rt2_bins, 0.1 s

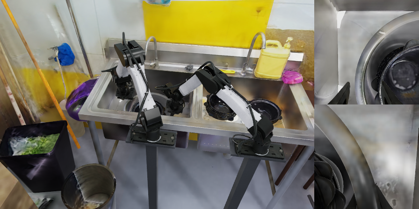R 362 174 94, 39 15 -91, 4 -99 -14, 21. L 362 448 166, 40 -1 -91, -1 -100 1, 46. Camera -698 103 1085, 74 12 -66, 15 -99 0

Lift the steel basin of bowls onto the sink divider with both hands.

0 128 128 128 128 128 128 255 128 128 128 128 128 128 128
